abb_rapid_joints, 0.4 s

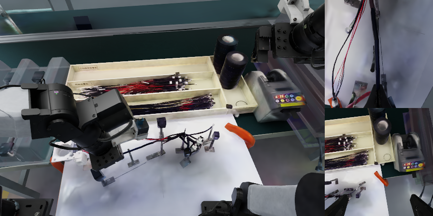R joints -13 76 98 -83 -5 -10, 275 -359 318, 49 -1 -87, -3 -100 0, 95. L joints -66 90 66 -54 1 0, 129 18 108, 7 -20 -98, -91 -41 1, 4. Camera -69 -106 596, 59 0 -81, 0 -100 0
T_ROB_R: MoveAbsJ [-13.1,75.8,97.6,-82.9,-5.4,-10.4], vmax, fine, tool0;
T_ROB_R: g_MoveTo 94.6;
T_ROB_L: MoveAbsJ [-65.9,90.4,66.0,-53.8,1.0,0.0], vmax, fine, tool0;
T_ROB_L: g_MoveTo 4.0;

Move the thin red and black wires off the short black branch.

T_ROB_L: MoveAbsJ [-59.8,87.8,61.7,-47.7,5.0,13.0], vmax, fine, tool0;
T_ROB_L: g_MoveTo 0.0;
